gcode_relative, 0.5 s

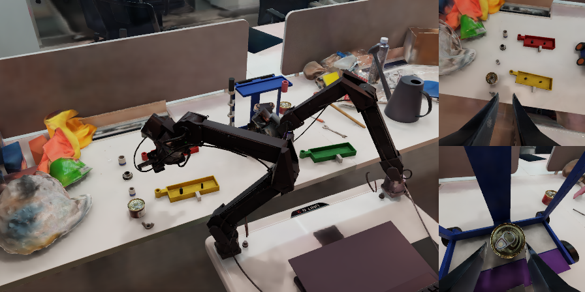R 439 -40 61, 84 -19 -51, -22 -98 1, 62. L 206 417 211, 61 9 -79, 17 -98 3, 22. Camera -663 619 930, 73 -32 -60, -40 -92 0

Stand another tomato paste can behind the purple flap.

T1 G91 G1 X-44.7 Y-5.0 Z20.4 A0.6 B2.1 C1.0 S61.1
T2 G91 G1 X1.3 Y35.5 Z-46.9 A0.9 B-8.3 C-2.9 S53.5
